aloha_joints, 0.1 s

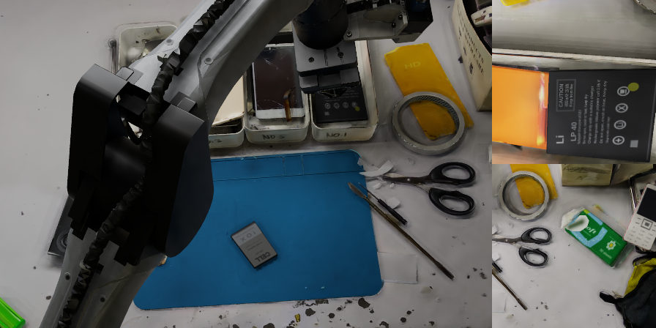R joints -14 76 99 -84 -7 -12, 272 -277 322, 48 0 -87, 0 -100 0, 93. L joints -31 146 143 -71 3 55, 470 -63 88, 21 -18 -96, -98 -9 -19, 80. Camera -4 5 704, 48 4 -88, 1 -100 -4
[-0.538, 2.555, 2.503, -1.243, 0.055, 0.955, 0.85, -0.237, 1.335, 1.732, -1.474, -0.114, -0.214, 1.00]

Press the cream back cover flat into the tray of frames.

[-0.477, 2.537, 2.497, -1.304, -0.011, 0.940, 0.40, -0.237, 1.335, 1.732, -1.474, -0.114, -0.214, 1.00]
